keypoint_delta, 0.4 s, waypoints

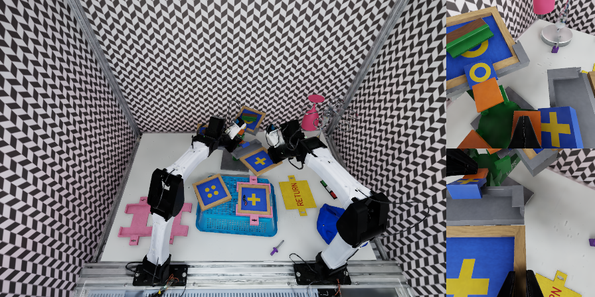R 200 694 531, -27 81 52, 87 -2 48, 13. L 67 710 622, 69 55 48, 57 2 -82, 0. Camera 905, -1 78 63, 100 1 0

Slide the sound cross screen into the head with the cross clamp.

R499490499499492511476493500 L503506499498505496498505496
